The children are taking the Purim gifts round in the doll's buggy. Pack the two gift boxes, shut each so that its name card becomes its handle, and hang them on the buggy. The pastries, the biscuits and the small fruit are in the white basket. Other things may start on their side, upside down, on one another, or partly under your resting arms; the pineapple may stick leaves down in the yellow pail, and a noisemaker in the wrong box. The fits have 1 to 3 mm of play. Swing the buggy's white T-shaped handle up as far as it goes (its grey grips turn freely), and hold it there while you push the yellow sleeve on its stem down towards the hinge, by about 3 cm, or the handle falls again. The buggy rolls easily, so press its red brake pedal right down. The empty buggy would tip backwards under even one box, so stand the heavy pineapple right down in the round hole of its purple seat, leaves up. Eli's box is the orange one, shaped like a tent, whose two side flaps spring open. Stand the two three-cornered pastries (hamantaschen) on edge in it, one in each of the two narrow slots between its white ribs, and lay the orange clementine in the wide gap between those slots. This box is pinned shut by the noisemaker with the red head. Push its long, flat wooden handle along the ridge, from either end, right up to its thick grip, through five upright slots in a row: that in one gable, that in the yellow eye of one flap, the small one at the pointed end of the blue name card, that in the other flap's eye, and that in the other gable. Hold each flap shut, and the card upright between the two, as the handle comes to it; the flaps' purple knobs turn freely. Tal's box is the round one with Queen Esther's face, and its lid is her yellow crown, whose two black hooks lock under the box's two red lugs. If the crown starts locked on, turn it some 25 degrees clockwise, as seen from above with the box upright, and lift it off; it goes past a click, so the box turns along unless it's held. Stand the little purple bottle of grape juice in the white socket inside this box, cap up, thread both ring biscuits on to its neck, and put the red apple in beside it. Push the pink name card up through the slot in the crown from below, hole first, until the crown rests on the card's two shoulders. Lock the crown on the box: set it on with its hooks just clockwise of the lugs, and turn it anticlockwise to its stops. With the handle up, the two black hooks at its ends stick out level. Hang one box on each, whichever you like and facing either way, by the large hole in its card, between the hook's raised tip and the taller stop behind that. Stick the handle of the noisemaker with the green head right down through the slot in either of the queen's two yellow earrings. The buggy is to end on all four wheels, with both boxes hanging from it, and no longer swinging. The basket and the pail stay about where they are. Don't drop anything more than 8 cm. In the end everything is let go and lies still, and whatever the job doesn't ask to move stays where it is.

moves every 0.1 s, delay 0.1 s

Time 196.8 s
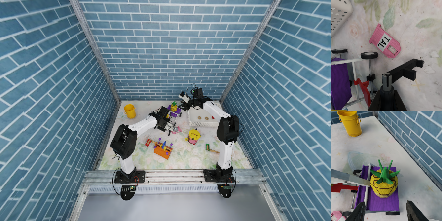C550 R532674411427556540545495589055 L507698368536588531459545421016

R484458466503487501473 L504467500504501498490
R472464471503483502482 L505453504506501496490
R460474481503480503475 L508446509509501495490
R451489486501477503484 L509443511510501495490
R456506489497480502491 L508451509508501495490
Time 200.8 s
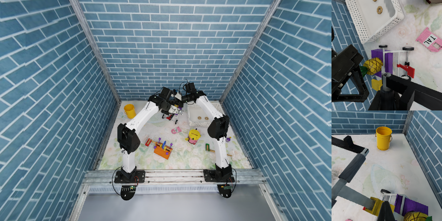C550 R512664404415551515512492599000 L515661383543578545464561429016

hold
hold
hold
hold
hold
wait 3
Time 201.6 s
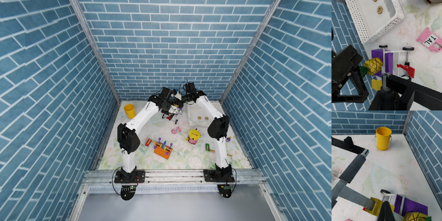C550 R512664404415551515513491599000 L515661384543578545464561429016

hold
R501506500
R501512500500501500500
R501517500
R502517499
R503509501
R504505502502502501500
R505506503
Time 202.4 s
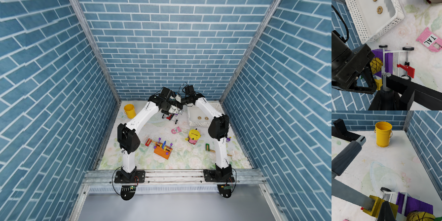C550 R512670404416552515513492599000 L515662383543578545464561429016

R505509504
R505512505
R506515505
R506515504
R507517505497501499500
